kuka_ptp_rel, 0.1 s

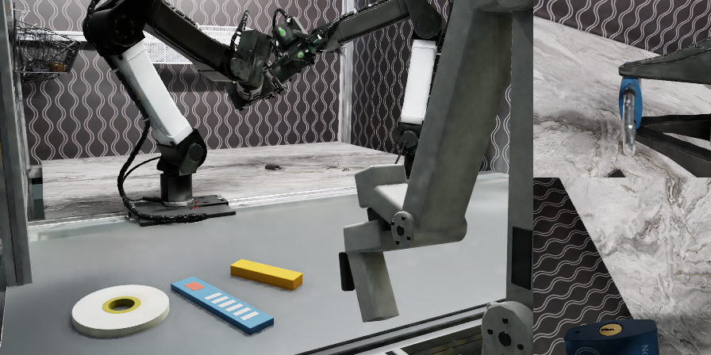R joints 45 84 65 -17 -13 94, 285 29 216, 40 72 -57, -48 -37 -80, 39. L joints -72 58 30 7 -49 -43, 215 61 214, 91 -34 -26, -20 -87 44, 35. Camera -944 541 271, 89 -41 -21, -42 -91 0

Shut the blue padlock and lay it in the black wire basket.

R: GRIP(0.0)
L: PTP_REL {A1 -0.10, A2 -0.09, A3 -0.03, A4 -0.16, A5 -0.13, A6 -0.06}
L: GRIP(35.8)
